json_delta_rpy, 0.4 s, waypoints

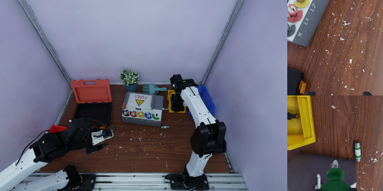R 351 -254 193, 16 -6 -98, -98 7 -17, 30. L 146 130 232, 41 -50 -76, -91 -30 -29, 48. Camera -117 -69 877, 64 1 -77, 0 -100 -1

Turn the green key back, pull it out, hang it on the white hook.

{"right": {"position": {"x": 27.1, "y": 3.4, "z": -34.4}, "rotation": {"roll": 3.4, "pitch": 0.7, "yaw": -3.9}, "grip": 0.20}, "left": {"position": {"x": 0.1, "y": 0.2, "z": -0.1}, "rotation": {"roll": 0.1, "pitch": 0.0, "yaw": 0.1}, "grip": 0.54}}
